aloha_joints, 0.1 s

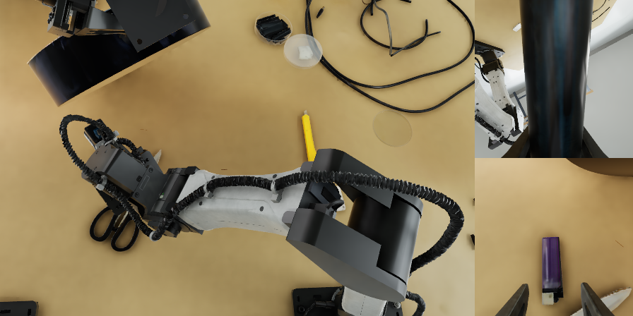R joints 65 113 63 0 17 19, 250 100 46, 54 43 -73, 63 -78 0, 51. L joints -24 100 116 -66 55 -105, 306 23 383, 1 -90 -44, 86 -22 46, 40. Camera -8 -16 712, 39 -15 -91, -5 -99 14
[-0.419, 1.753, 2.028, -1.148, 0.952, -1.830, 0.42, 1.130, 1.968, 1.094, 0.006, 0.305, 0.336, 0.55]

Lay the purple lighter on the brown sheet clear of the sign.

[-0.421, 1.760, 2.023, -1.141, 0.957, -1.834, 0.00, 1.135, 1.973, 1.113, 0.021, 0.325, 0.336, 0.55]
